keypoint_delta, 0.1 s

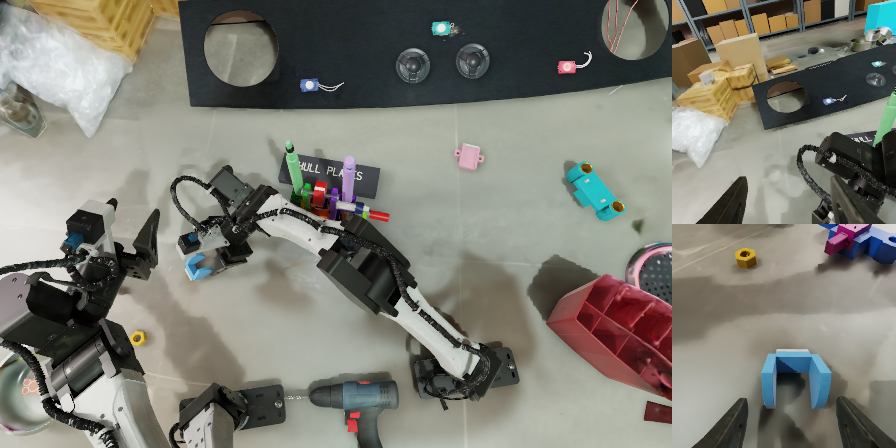R -276 801 180, -68 57 -45, -56 0 83, 63. L -303 533 192, 18 18 97, 96 18 -21, 59. Camera 829, 0 95 31, 100 0 0

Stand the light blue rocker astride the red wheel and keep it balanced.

R490504495501496495497498503 L500500500504501499495499501
